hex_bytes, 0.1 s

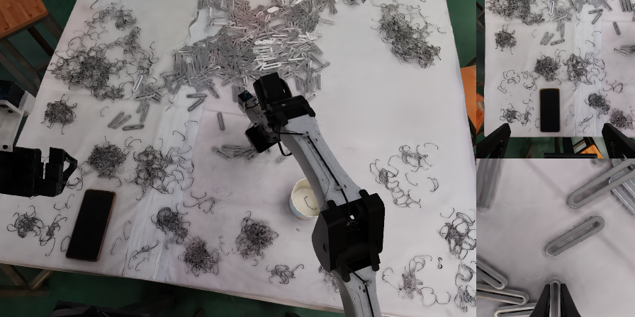R 70 747 340, -15 96 21, 83 1 56, 12. L -308 462 169, 5 89 45, 99 1 -13, 95. Camera 761, 1 93 35, 100 -1 0

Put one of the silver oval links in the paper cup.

7FF80E7957DE81380BE9E800800800800800800000
